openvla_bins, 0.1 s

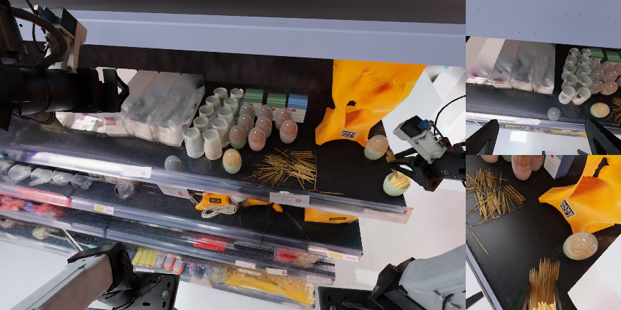R 388 14 566, -34 -5 94, 72 -65 23, 26. L -247 -122 449, 12 -27 96, 99 4 -11, 92. Camera 572, -4 -64 -76

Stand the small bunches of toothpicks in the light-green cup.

131 129 127 130 126 133 67 128 128 128 128 128 128 255
